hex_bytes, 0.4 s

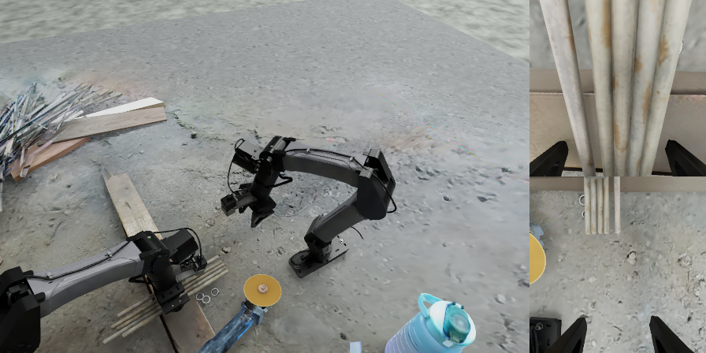R -49 725 493, -36 90 -24, -57 -1 82, 60. L -261 830 308, -4 100 -1, 58 1 -81, 91. Camera 902, 0 74 67, 100 0 0

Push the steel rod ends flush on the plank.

80080080080080080057981180E7EC801823802686
